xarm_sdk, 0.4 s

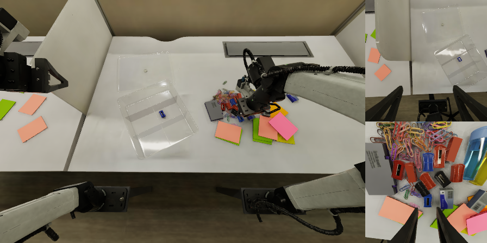R 326 -244 50, 10 2 -99, 26 -96 1, 34. L 275 348 296, 46 -2 -89, -3 -100 1, 94. Camera 57 5 554, 41 1 -91, 1 -100 -1
right.set_servo_cartesian([325.8, -244.3, 50.4, 179.4, -5.8, 15.3])
right.set_gripper_position(306)
left.set_servo_cartesian([275.3, 347.6, 296.2, 179.4, -27.3, -1.3])
left.set_gripper_position(850)

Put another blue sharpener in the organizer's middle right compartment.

right.set_servo_cartesian([315.1, -249.1, 45.0, 179.8, -4.3, 15.8])
right.set_gripper_position(310)
left.set_servo_cartesian([275.3, 347.5, 296.3, 179.4, -27.4, -1.3])
